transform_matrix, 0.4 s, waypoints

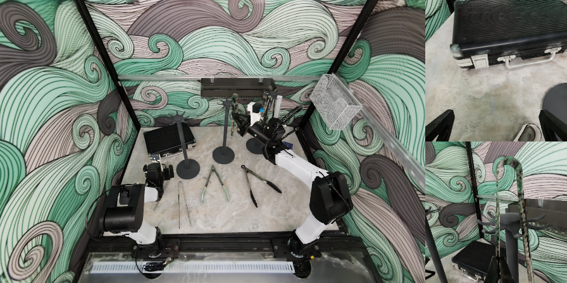R 455 -40 375, 64 75 16, 77 -63 -9, 3. L 377 343 64, 85 16 -51, 18 -98 -1, 94. Camera -130 60 887, 65 0 -76, 0 -100 0
right matrix: -0.034 0.770 0.637 0.455 -0.179 -0.632 0.754 -0.040 0.983 -0.089 0.159 0.375; gripper: 0.003
left matrix: 0.501 0.180 0.846 0.377 0.086 -0.984 0.158 0.343 0.861 -0.007 -0.509 0.064; gripper: 0.094

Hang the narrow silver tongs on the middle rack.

right matrix: 0.006 0.751 0.661 0.461 -0.155 -0.652 0.742 -0.039 0.988 -0.107 0.112 0.324; gripper: 0.000
left matrix: 0.501 0.180 0.846 0.377 0.086 -0.984 0.159 0.343 0.861 -0.007 -0.508 0.064
